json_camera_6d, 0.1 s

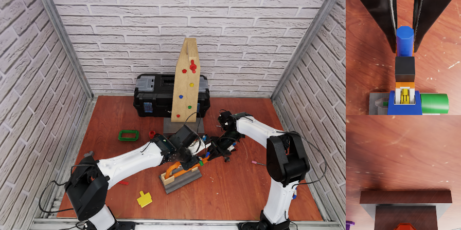R 167 195 890, -55 70 44, 44 70 -56, 16. L 89 182 812, 50 32 80, 46 69 -56, 39. Camera 887, 1 -63 -78
{"right": {"position": [0.167, 0.195, 0.890], "rotation": [0.707, 0.115, 0.698, 0.441, 0.700, -0.562], "gripper": 0.016}, "left": {"position": [0.089, 0.182, 0.812], "rotation": [0.736, -0.647, -0.200, 0.456, 0.692, -0.559], "gripper": 0.039}}

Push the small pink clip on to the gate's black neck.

{"right": {"position": [0.167, 0.195, 0.890], "rotation": [0.708, 0.115, 0.697, 0.440, 0.700, -0.563], "gripper": 0.000}, "left": {"position": [0.087, 0.180, 0.808], "rotation": [0.735, -0.647, -0.203, 0.456, 0.693, -0.559], "gripper": 0.040}}
